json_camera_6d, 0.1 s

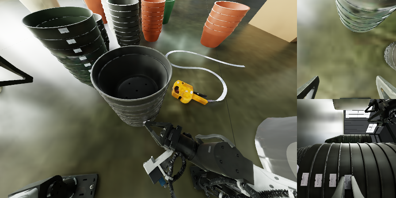R 0 87 275, -87 -44 22, 3 -50 -86, 10. L -348 -50 200, -4 4 100, 100 -1 4, 94. Camera 456, 3 -51 -86
{"right": {"position": [0.000, 0.087, 0.275], "rotation": [-0.489, 0.748, -0.449, 0.029, -0.501, -0.865], "gripper": 0.010}, "left": {"position": [-0.348, -0.050, 0.200], "rotation": [-0.011, -0.999, 0.041, 0.999, -0.009, 0.042], "gripper": 0.094}}

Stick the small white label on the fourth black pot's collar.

{"right": {"position": [-0.002, 0.086, 0.277], "rotation": [-0.492, 0.745, -0.451, 0.025, -0.506, -0.862], "gripper": 0.007}, "left": {"position": [-0.348, -0.050, 0.200], "rotation": [-0.011, -0.999, 0.041, 0.999, -0.009, 0.042], "gripper": 0.094}}
